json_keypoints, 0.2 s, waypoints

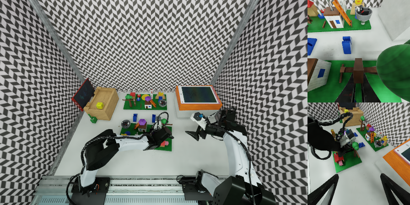R 265 -260 212, 49 70 -52, 85 -51 12, 91. L 330 -79 58, 80 -9 -60, -11 -99 0, 10. Camera -47 -54 795, 64 1 -77, 0 -100 -1
{"right": {"points": [206.9, -344.1, 274.6, 217.8, -231.8, 205.6, 312.9, -288.3, 218.5]}, "left": {"points": [233.8, -68.3, 129.8, 327.8, -93.6, 58.1, 331.2, -64.2, 58.2]}}

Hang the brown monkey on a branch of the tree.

{"right": {"points": [207.0, -344.1, 274.8, 217.7, -231.7, 205.8, 313.1, -288.3, 218.7]}, "left": {"points": [234.3, -68.4, 125.5, 330.2, -88.2, 55.5, 332.3, -68.3, 55.5]}}
